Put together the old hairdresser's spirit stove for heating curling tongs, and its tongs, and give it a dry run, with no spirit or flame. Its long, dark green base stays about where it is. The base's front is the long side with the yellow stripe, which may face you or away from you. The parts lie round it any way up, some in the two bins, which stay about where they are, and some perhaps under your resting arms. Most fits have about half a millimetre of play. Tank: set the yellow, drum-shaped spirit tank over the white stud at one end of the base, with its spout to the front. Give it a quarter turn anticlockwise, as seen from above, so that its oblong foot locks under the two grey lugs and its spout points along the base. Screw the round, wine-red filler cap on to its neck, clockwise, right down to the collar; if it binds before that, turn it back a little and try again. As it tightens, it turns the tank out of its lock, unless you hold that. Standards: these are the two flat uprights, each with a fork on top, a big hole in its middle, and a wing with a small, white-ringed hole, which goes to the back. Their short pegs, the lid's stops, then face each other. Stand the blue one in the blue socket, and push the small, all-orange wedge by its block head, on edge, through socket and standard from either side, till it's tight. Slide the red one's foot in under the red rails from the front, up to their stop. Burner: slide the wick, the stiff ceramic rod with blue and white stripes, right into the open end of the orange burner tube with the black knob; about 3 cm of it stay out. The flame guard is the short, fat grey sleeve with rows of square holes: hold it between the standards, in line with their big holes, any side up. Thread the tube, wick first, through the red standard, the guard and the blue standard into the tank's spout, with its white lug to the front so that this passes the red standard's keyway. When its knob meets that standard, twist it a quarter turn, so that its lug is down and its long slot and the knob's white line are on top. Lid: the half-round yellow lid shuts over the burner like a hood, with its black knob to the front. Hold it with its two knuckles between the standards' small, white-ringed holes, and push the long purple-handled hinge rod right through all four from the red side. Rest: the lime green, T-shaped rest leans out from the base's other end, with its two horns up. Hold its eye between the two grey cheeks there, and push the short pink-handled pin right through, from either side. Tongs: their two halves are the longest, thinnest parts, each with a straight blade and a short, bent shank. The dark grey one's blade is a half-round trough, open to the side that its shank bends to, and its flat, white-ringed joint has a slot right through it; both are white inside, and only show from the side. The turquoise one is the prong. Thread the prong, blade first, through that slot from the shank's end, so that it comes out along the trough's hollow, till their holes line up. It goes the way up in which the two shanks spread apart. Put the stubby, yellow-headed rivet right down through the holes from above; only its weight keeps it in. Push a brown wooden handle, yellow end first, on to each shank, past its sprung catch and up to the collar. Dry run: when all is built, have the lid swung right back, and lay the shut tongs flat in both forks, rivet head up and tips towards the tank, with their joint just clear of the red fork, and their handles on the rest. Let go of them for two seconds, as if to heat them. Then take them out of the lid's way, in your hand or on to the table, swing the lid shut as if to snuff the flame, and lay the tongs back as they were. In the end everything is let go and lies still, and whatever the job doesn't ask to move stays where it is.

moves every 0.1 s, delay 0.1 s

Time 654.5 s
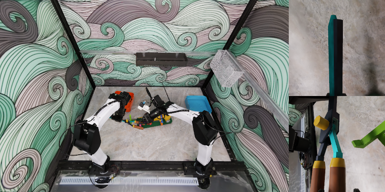C550 R494687347418551473519568571032 L456690353479597507527499596012

R519492503 L498500501
R518488504
R515485503
R511484500502498502500
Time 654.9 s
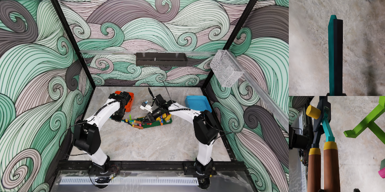C550 R499688348420553472522569569032 L455689354477597508526498597012

R514482500501498502500
R516480501501498502500
R513481501501498503500
R509484498501498503500
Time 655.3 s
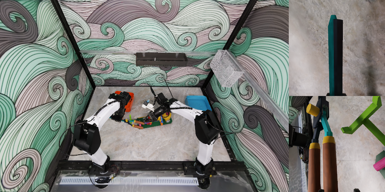C550 R502686350420554473523569569032 L455689354477597508525498597012

R504487494501497503500
R502488494501497503500
R502487495501498503500
R501487496501498504500
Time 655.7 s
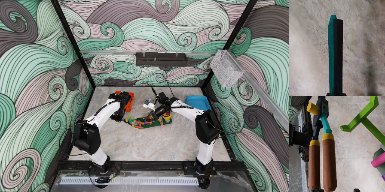C550 R504686350421554472523569569032 L455689354477597508525498597012

R501488497501498503500
R500491498
R500497499
R501500500
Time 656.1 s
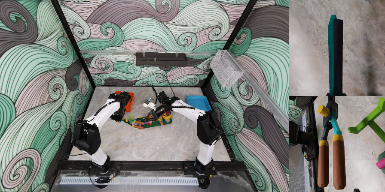C550 R504682349420552472520568570032 L455689354477597508526499597012

hold
hold
hold
hold
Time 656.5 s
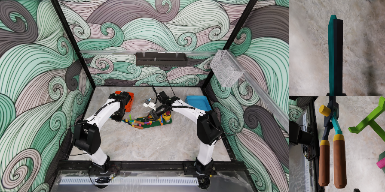C550 R504682349420552471520569570032 L455690354477597507526499597012

hold
R497501505500502498506
R494500511500504497506
R489500523501508492500
R486504534501512487500
R488514539500516481500
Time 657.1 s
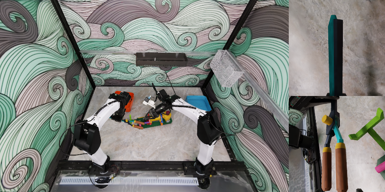C550 R502678353419553475521567572037 L455690354477597507526499597012

R493525539498519477500
R498532534497521474500
R501532532498522474500
R505531531499522474500
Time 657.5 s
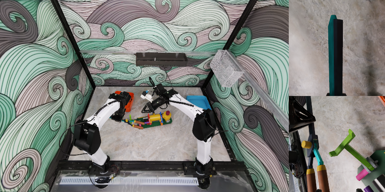C550 R499677365424565489541560569037 L455690354477597507526499597012

R508531530499522474500
R512532528499523474500
R514534525500523474500
R518535522500523474500
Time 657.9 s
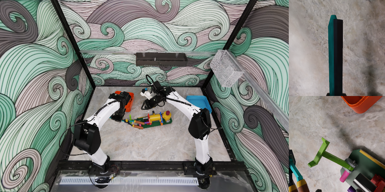C550 R500679372437578503563549560037 L455690354477597507526499597012

R519534521501523475500
R522533520501523475500
R525533519502523475500
R528533515502523474500
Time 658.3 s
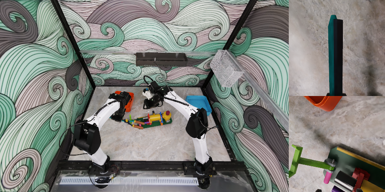C550 R505684377455588513581534547037 L455690354477597507526499597012

R531533512503523475500
R524528509502518480500
R523527506502515483500
R522527503502513484500
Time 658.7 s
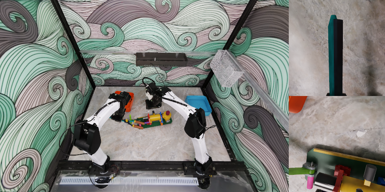C550 R511688379473594521592519533037 L455690354477597507526499597012

R522528501501512485500
R520524500502510486500
R517518501503509488500
R515514501503508490500
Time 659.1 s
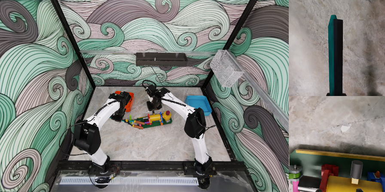C550 R516693378484596522596510526037 L455690354477597507526499597012

R514511501503507491500
R514510500504507492500
R514508500504506492500
R511505501504505493500
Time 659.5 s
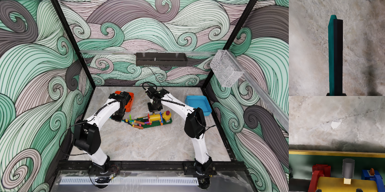C550 R519696377490597521597506522037 L455690354477597507526499597012

R507500504505504495500
R505499504505504495500
R505499503505504496500
R505499503505503496500
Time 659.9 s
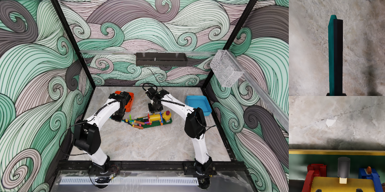C550 R520697377492597521598504521037 L455690354477597507526499597012

R505499503505503496500
R504500503504503496500
R503500503503502497500
R502501503502501498500
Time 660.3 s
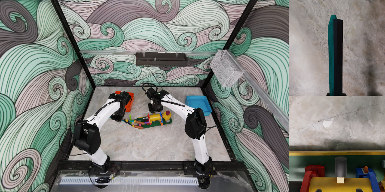C550 R521697377495597524598501519037 L455690354477597507526499597012

R502501502
hold
hold
hold
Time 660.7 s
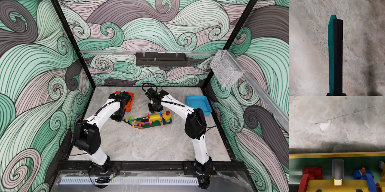C550 R522697378496597526598499518037 L455690354477597507526499597011

hold
R501504501
R503508502498499499500
R503512503
R501515504
R500524506499498499500
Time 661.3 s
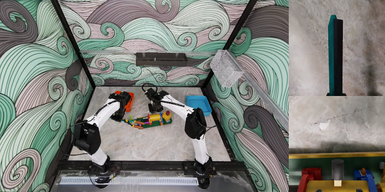C550 R522697378496597526598499518037 L455690354477597507526499597011

R500532509500498499500
R499535509
R497533509
R497528509
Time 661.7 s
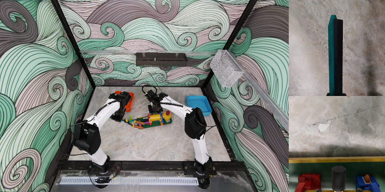C550 R521702379495596526598499519037 L455690354477597507526499597011

R498526508498501499500
R500524505497501498495
R502521503497500498495
R503519502497500498495
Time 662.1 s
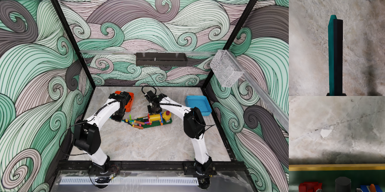C550 R520705380494596528598500519035 L455690354477597507526499597011

R503518502497500498495
R503518501497500498495
R503516501497500498495
R502511500498500499495
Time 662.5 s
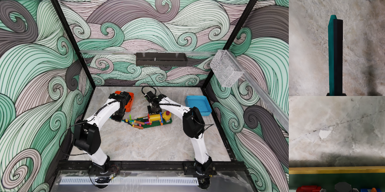C550 R520707381495596527598500519028 L455690354477597507526499597011

R501505500499500499495
R500500500500500500495
R499499500500500500495
R499499500500500500495
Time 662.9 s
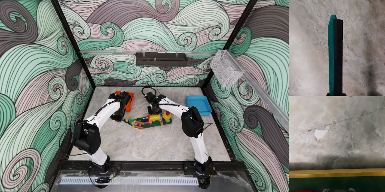C550 R521710381496597526598499518021 L455690354477597507526499597011

R499499500500500500495
R499499500500500500495
R499499500500500500495
R499499500500500500495
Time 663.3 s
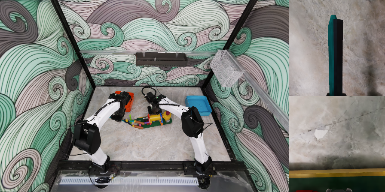C550 R521710381496597526598499518016 L455690354477597507526499597011

R499499500500500500495
R498493500503500501509
R498486499505499502500
R498479498510500503500
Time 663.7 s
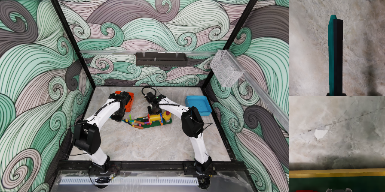C550 R521710381496597526598499518016 L455690354477597507526499597011

R500473498514500504500
R501466496519500504500
R501460494522500505500
R502458490523501505500
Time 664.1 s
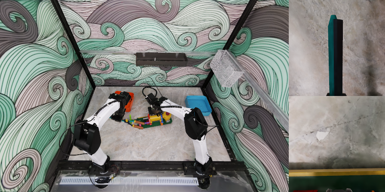C550 R521707380494593536598499519016 L455690354477597507526499597011

R502457487523501506500
R503461484522501505500
R504466482522502505500
R504470480522501505500
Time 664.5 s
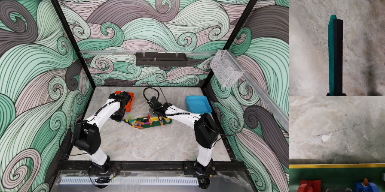C550 R522698376490583554598499519016 L455690354477597507526499597011

R505472478522500504500
R505476476522499504500
R505479476522500504500
R505483476522500505500
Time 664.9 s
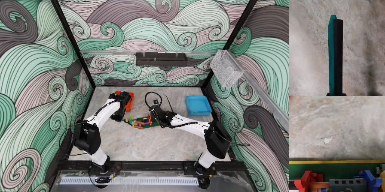C550 R523693369487570571598498519016 L455690354477597507526499597011

R505486476521500505500
R505489479519500504500
R504491481517500504500
R503492487514500503500
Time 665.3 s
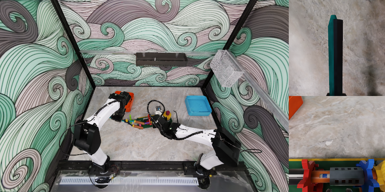C550 R524691362485555582598498519016 L455690354477597507526499597011

R502492490511500503500
R501492494507500502500
R501491495505500502500
R501492496504499502522
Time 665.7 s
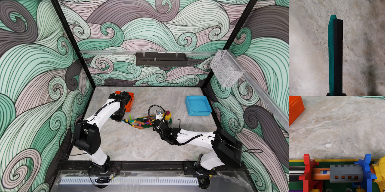C550 R525691359485548587598497518016 L455690354477597507526499597011

R501492497503499502522
R501490498504500503513
R500489498503500503500
R500489499503500503500
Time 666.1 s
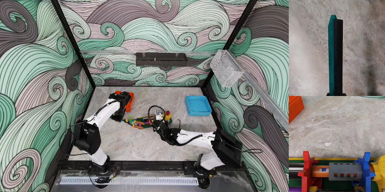C550 R525692358485548587598496519037 L455690354477597507526499597011

R500490500503500503500
R502494497502501502500
R504498493500502501500
R505496486
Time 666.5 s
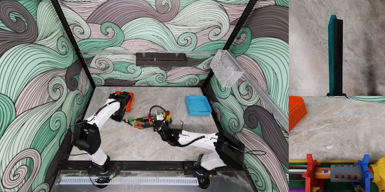C550 R525689358483545588598498520037 L455690354477597507526499597011

R506494483
R508495483
R509499486498503499500
R510502488497503498500
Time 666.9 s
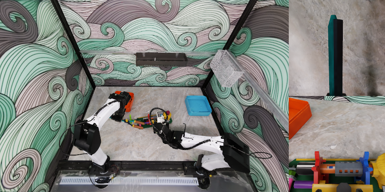C550 R525685353481543588598500521037 L455690354477597507526499597011

R509504490497503497500
R509503490497502497500
R508503491498502498500
R507502493498502498500
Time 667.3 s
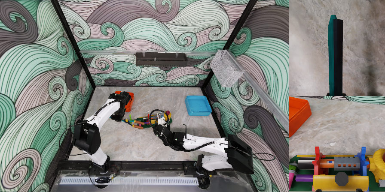C550 R526684350482544588598500520037 L455690354477597507526499597011

R505503496499503499500
R504503498
R504503499
R503504500
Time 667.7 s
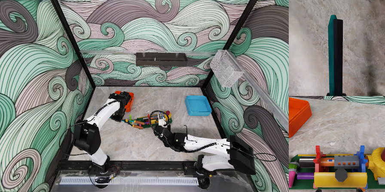C550 R526683348482543588598500520037 L455690354477597507526499597011

R503503500
R503503500
R503503500
R502503500
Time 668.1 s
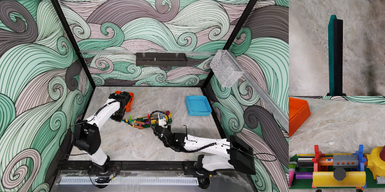C550 R527684348483544588598500519037 L455690354477597507526499597011

hold
hold
R498499501
R498499501
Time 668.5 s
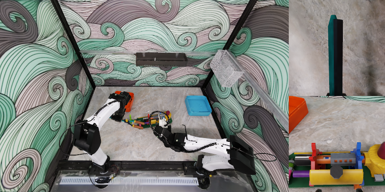C550 R528684348484545588598499518037 L455690354477597507526499597011

R498499501
hold
hold
hold
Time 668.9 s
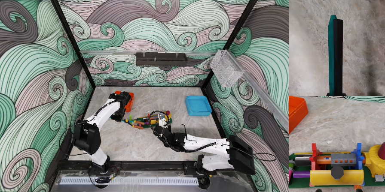C550 R527684348485545588598499518037 L455690354477597507526499597011

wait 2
R503501499500501501495 L498500506
R507504497499502501495 L495500513
R504511495498505501495 L491501527
R500518492497507500495 L487502537
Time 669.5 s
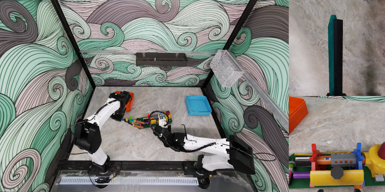C550 R527684348485545588599500517033 L455690356477597507526499597011

R497520492497508499495 L487502536
R487521496497508499495 L488502535
R478520499498509500495 L488501535501503500490
R472520501499509501495 L488500537
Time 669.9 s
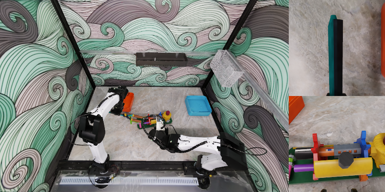C550 R523690346490548587599499511026 L451690367477597506524499597011

R470521501499508500495 L489501529
R471519502499508500495 L492501521
R470517503499507500495 L493500515
R472517504499506499495 L495499509
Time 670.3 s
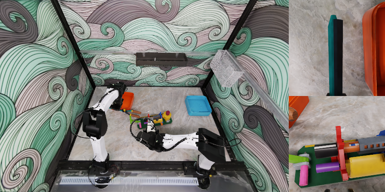C550 R510697347495549587600501505019 L449691377478597508526498597011

R477517505499505498495 L496500505
R482516505500504497495 L497500500
R491514508500504497495 L497500501
R497513510500503497495 L497500501
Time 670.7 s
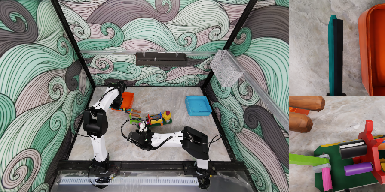C550 R499701349497550587600503501012 L448691378478597508526498596012

R502511511500502496495 L497500501
R504510511500502496495 L497500501
R505508513500502497500 L498500501
R505507513
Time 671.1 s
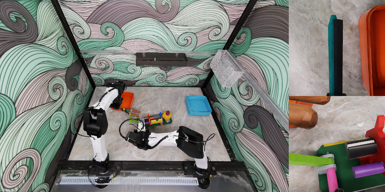C550 R497704351499550587600502500000 L448691378478597508527499596012

R505507512
R504507509
R504508508
R504508509500499497500
